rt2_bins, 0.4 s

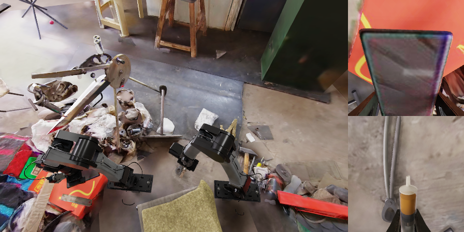R 147 -27 72, 11 -7 -99, -44 -90 2, 18. L 20 508 180, -1 -6 -100, 89 45 -3, 76. Camera -165 49 1137, 51 2 -86, 8 -100 2

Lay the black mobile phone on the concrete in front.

0 128 127 137 127 129 128 255 128 127 127 128 129 129 159
